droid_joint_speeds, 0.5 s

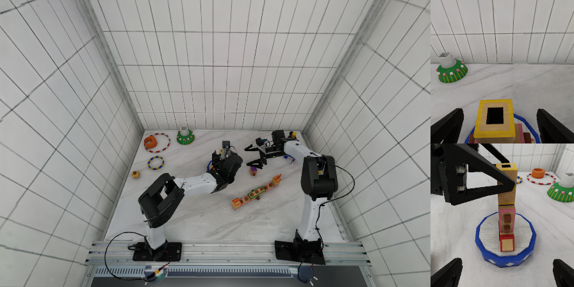R joints 11 120 89 -45 -71 -74, 410 -111 155, 0 95 -32, 100 -1 -1, 91. L joints -50 105 66 13 -51 -18, 406 20 195, 96 6 -28, 5 -100 -5, 73. Camera -129 61 893, 65 0 -76, 0 -100 0

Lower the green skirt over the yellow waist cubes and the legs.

[0.00, 0.00, 0.00, 0.00, 0.00, 0.00, 0.00, 0.23, -0.08, 0.32, -0.41, 0.23, 0.09, 0.21]
